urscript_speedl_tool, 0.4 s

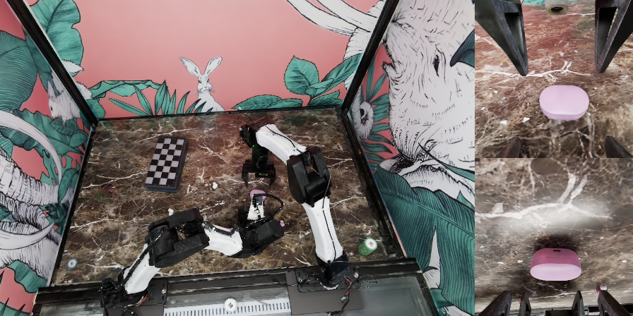R 69 919 502, -2 95 -32, 100 -1 -10, 74. L 60 947 422, 9 42 90, 99 1 -10, 74. Camera 986, -1 83 56, 100 1 0

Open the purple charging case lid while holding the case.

speedl(in_tool([-0.009, 0.004, 0.048, 0.02, 0.00, 0.05]), a=5) # right
rq_move(54) # right
speedl(in_tool([-0.011, 0.008, 0.052, -0.08, 0.00, 0.04]), a=5) # left
rq_move(54) # left
